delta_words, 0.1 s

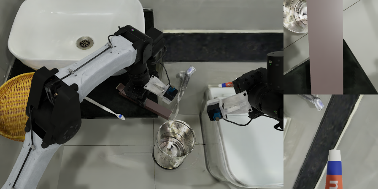R 252 488 301, -8 71 70, -42 -66 62, 15. L 21 650 348, 19 97 -15, -52 -3 -85, 51. Camera 701, 1 87 49, 100 -1 0

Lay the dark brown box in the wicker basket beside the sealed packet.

R tipaway 0 close 3 L left 3 down 13 away 5 tipaway 3 ccw 1 tipleft 3 open 1
